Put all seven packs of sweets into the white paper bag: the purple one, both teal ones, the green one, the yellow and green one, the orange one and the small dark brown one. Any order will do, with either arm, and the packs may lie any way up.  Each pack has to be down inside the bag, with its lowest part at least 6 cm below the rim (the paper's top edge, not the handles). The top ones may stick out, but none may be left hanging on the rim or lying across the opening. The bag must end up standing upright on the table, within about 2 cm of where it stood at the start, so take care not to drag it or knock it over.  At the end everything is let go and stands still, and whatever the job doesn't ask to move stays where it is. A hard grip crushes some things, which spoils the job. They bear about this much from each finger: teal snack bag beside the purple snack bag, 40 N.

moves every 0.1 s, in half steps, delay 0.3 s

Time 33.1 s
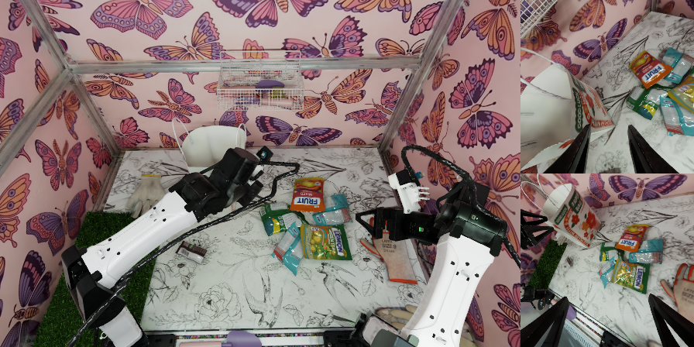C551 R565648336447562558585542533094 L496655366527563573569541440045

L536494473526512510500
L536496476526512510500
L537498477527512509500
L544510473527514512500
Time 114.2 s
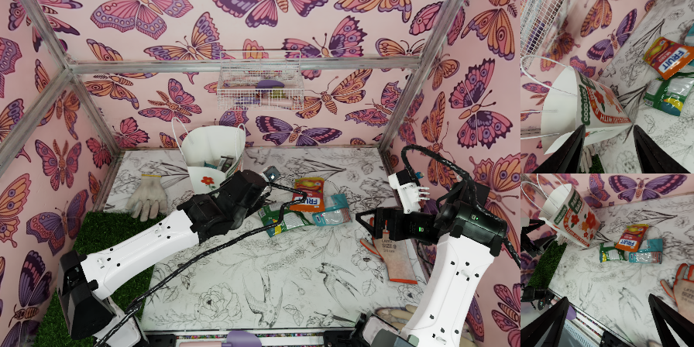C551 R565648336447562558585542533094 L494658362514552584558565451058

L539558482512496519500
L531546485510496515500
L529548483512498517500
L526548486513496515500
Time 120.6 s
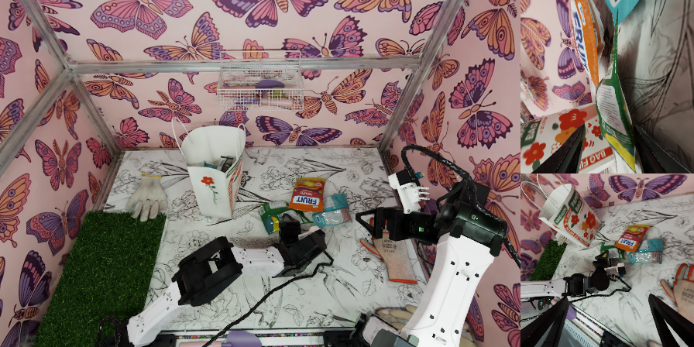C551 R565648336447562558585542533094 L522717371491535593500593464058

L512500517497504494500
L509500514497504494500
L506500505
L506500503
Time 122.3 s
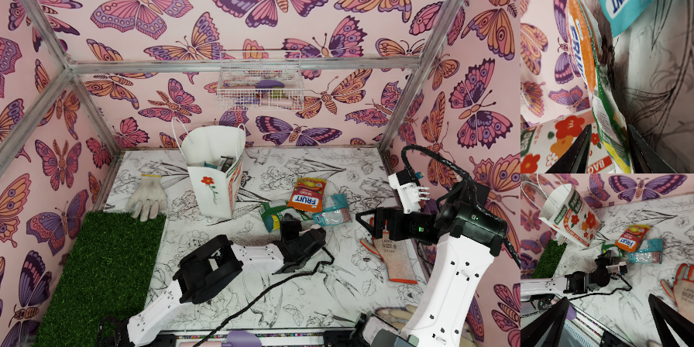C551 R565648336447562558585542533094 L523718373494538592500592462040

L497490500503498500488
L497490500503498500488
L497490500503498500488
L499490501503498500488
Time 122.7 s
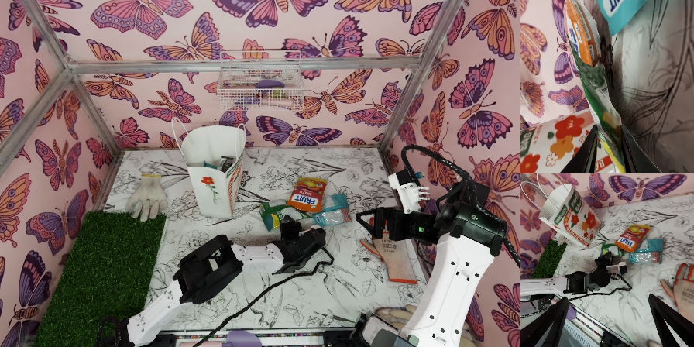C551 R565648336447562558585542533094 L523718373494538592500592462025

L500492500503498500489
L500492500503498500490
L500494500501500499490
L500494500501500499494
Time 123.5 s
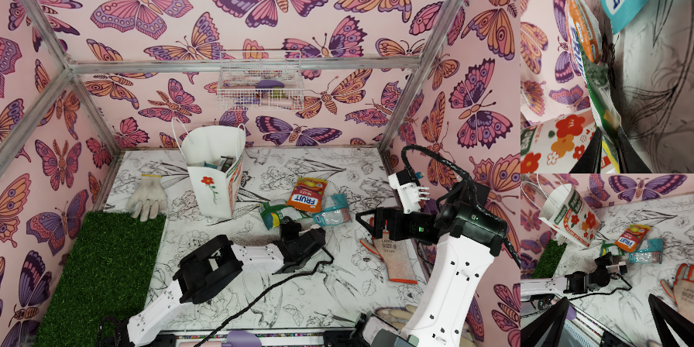C551 R565648336447562558585542533094 L523718373494538592500593462017

L498414446505484477500
L496374439509480467500
L491344442513476460500
L481326453517474456500
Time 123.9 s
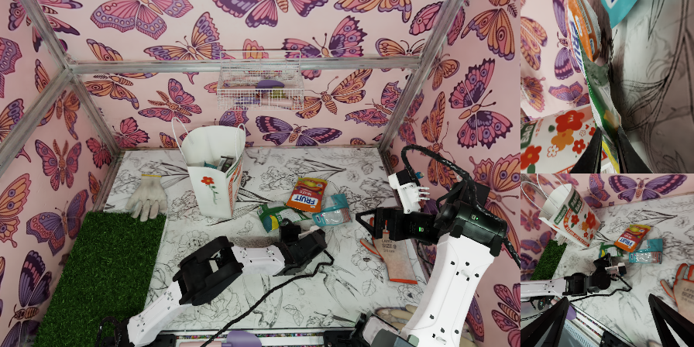C551 R565648336447562558585542533094 L522715367490538592504592462017

L472324460518474457500
L463332469517476461500
L461338477516480463500
L457340485517482464500
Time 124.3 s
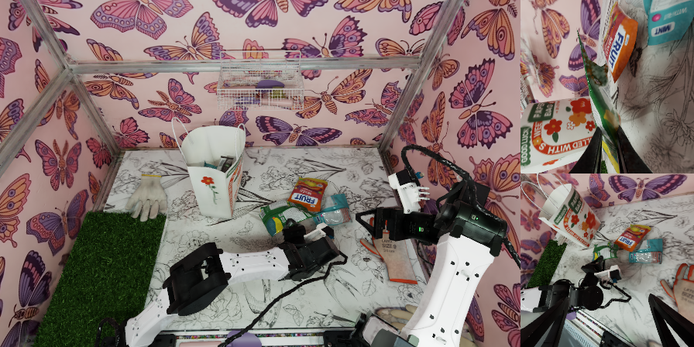C551 R565648336447562558585542533094 L523692359490534593526592469017

L456336492517482464500
L452332499516484463500
L449332505517484461500
L439338509516486460500
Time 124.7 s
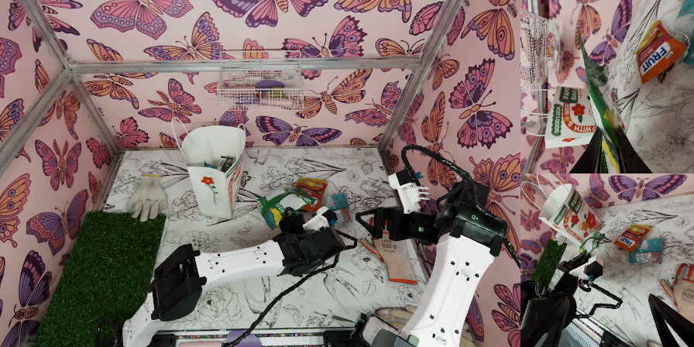C551 R565648336447562558585542533094 L520673358488531595541588477017

L431342518514484458500
L420350530511484456500
L415356536510484452500
L411372540507486449500
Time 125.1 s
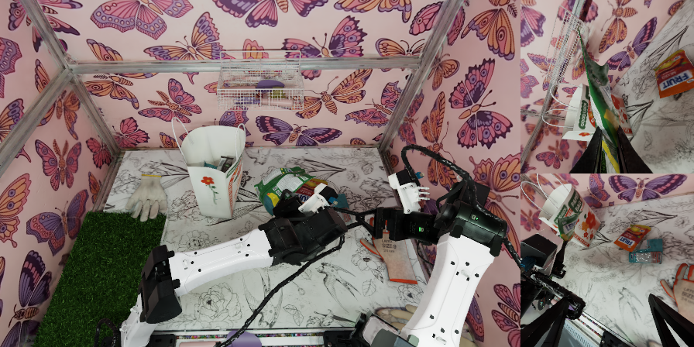C551 R565648336447562558585542533094 L516650358490526596559579485017

L412386544504490446500
L421414547500494448500
L431436548497498451500
L450458536494502459500
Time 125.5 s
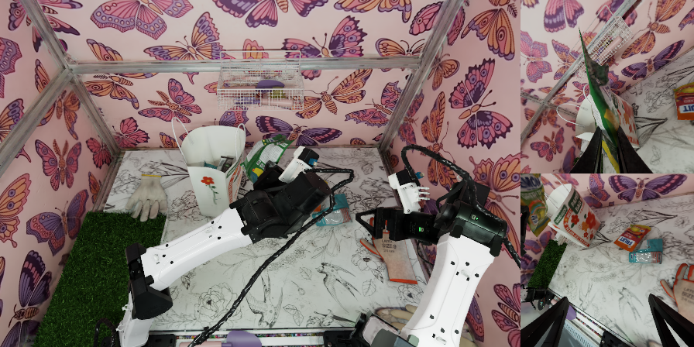C551 R565648336447562558585542533094 L504629366485523596577563497017

L457472537494502459500
L456478541493502458500
L454486550491502456500
L451494556491502456500
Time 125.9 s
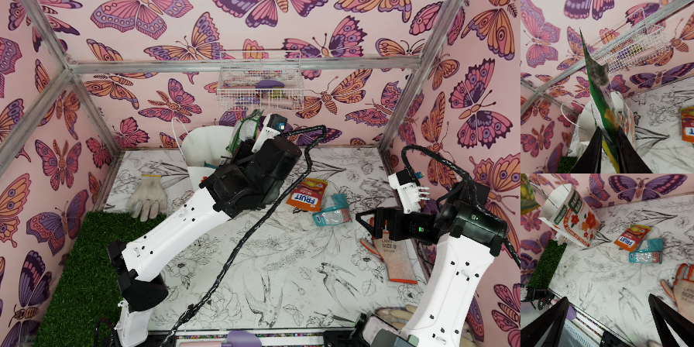C551 R565648336447562558585542533094 L492620375484526595589545503017

L460512558489502459500
L470526556487504461500
L474530555486504462500
L478538556484506461500
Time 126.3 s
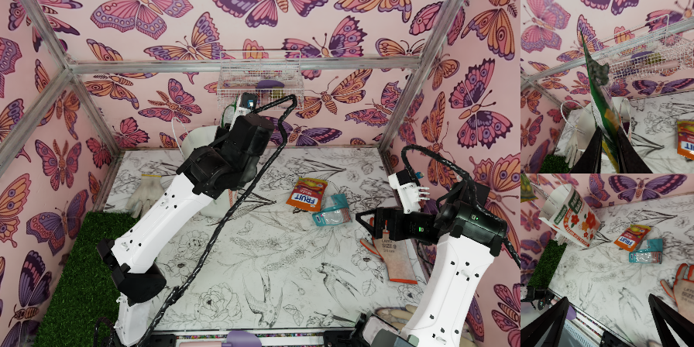C551 R565648336447562558585542533094 L480618384484531594596528507017

L482548554482506464500
L486558553479506467500
L501546537483508474500
L507548531482510478500
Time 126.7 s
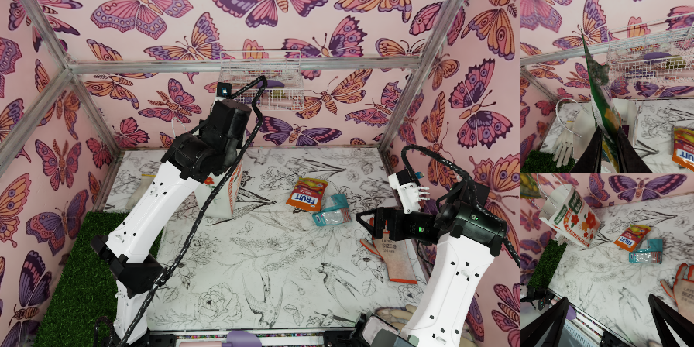C551 R565648336447562558585542533094 L471622392486539591599514509017

L508544524484510479500
L504542525485508481500
L504532523488508483500
L508532518488508486500
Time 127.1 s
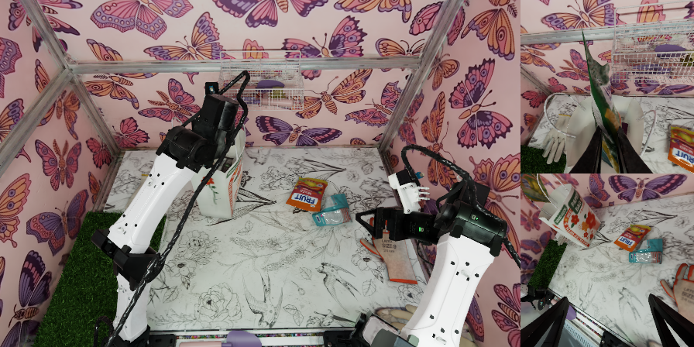C551 R565648336447562558585542533094 L469629396489547587599507509017

L512532514490508488500
L512530514490508488500
L509528514490508488500
L508534515488508489500
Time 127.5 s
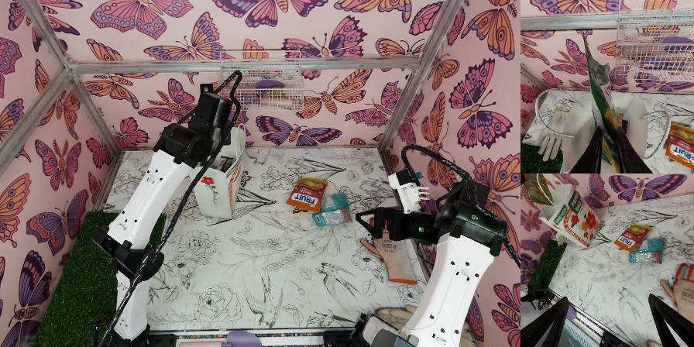C551 R565648336447562558585542533094 L467632398491552585600504508017

L508534515490506490500
L510534515488506492500
L512534514488506492500
L513530512491508492500
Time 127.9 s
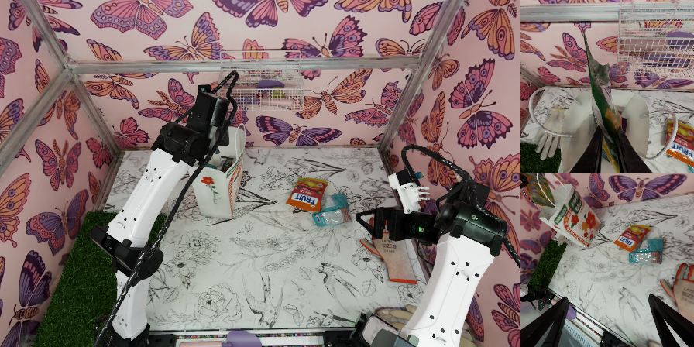C551 R565648336447562558585542533094 L466634399493554584600502508017

L513518509494506492500
L512508508497506492500
L513502507500506492500
L512502508500506492500
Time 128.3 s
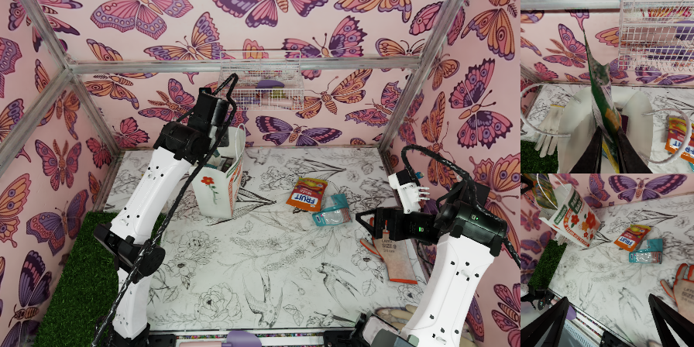C551 R565648336447562558585542533094 L466638400493558581600503507017

L512502508501504493500
L509502508501502493500
L507502507
L504502507
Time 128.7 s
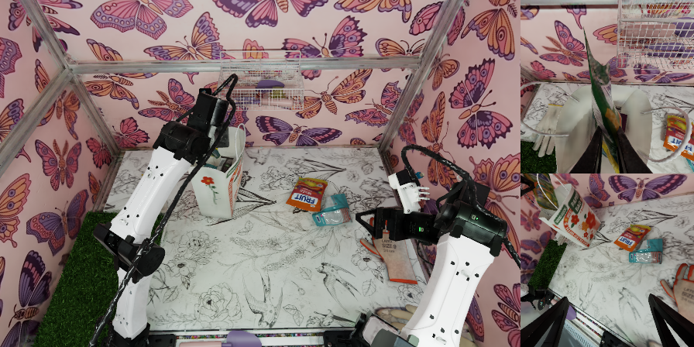C551 R565648336447562558585542533094 L466638400495559581600501505017

L502504504
L500506503
L499506501
hold
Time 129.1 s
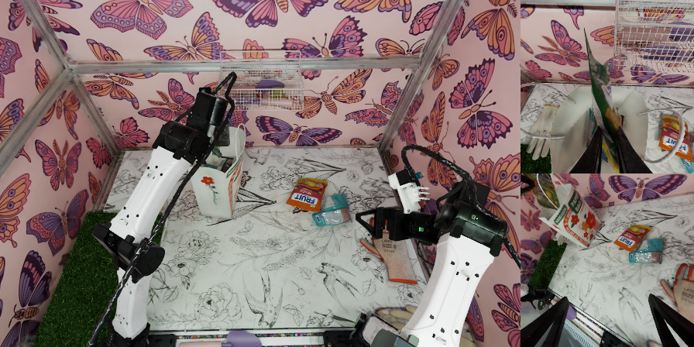C551 R565648336447562558585542533094 L467637400497558581600498505017

hold
hold
hold
L487516488492500503500
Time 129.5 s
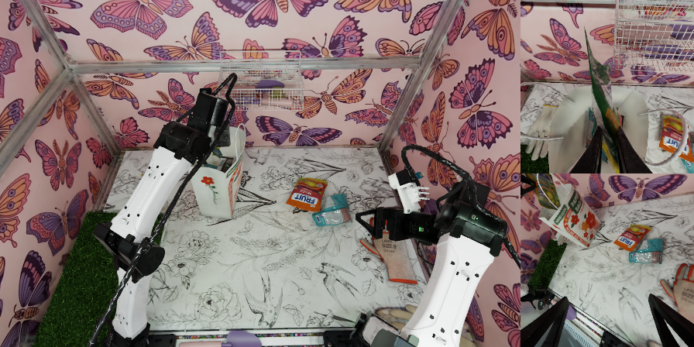C551 R565648336447562558585542533094 L467639401497559581600498505017

L475532474483498503500
L478542480479502502500
L484530482480504498500
L491512489484508496500
L500518494484510499500
L501530499482512502500
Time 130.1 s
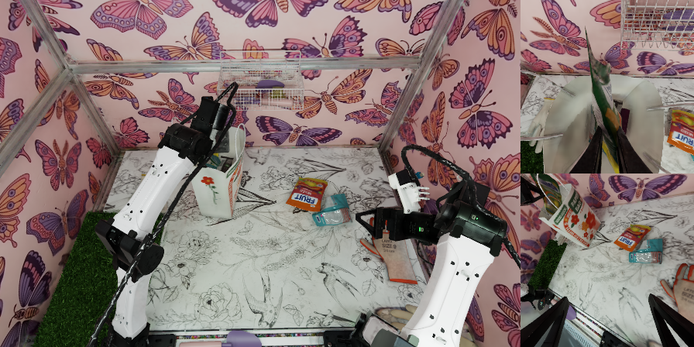C551 R565648336447562558585542533094 L465648400496567574600501505017

L501548499478516506500
L496556496475518509500
L491568492471518511500
L495568490472516512500
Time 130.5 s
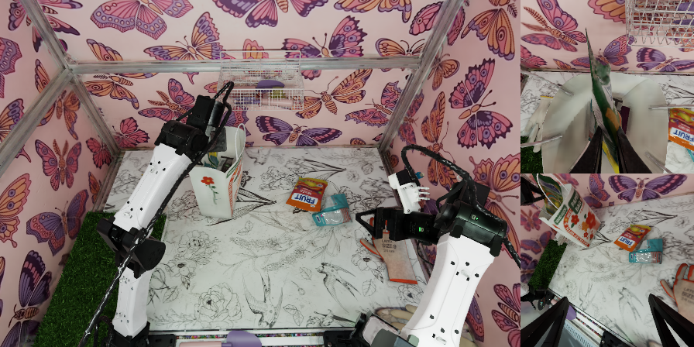C551 R565648336447562558585542533094 L464649402499569572600499502016

L493578490471514514500
L491578489471514514500
L491578489471514514500
L492572488472512512500
